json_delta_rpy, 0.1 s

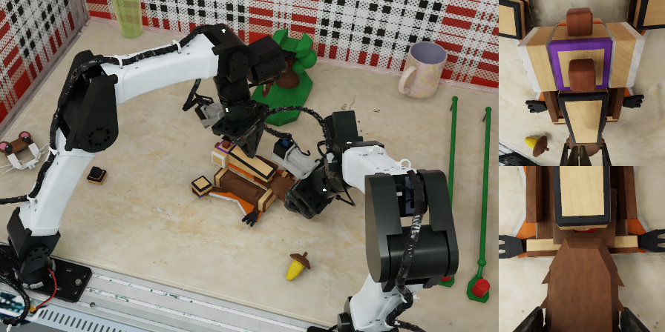R 267 -135 64, 21 48 -85, 93 -38 1, 60. L 302 -26 122, -9 -24 -97, 93 -37 1, 3. Camera -397 -216 952, 62 17 -77, 27 -96 0

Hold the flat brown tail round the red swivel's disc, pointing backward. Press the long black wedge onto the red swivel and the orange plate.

{"right": {"position": {"x": 0.1, "y": 0.0, "z": 1.4}, "rotation": {"roll": -1.0, "pitch": 0.6, "yaw": 0.0}, "grip": 0.21}}
